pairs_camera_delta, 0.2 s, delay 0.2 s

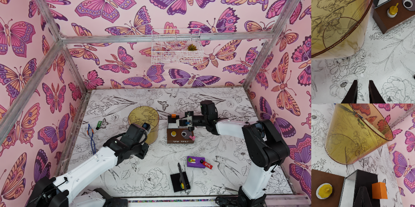R 111 94 905, -88 5 48, -5 -100 2, 0. L -62 209 819, 28 19 94, 86 37 -34, 18. Camera 887, -2 -64 -77

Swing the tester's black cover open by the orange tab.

R: position x=+16 y=-11 z=-8 rotation rx=+2.1 ry=+0.7 rz=+0.8 grip=+1 | L: position x=+0 y=+0 z=+0 grip=+1
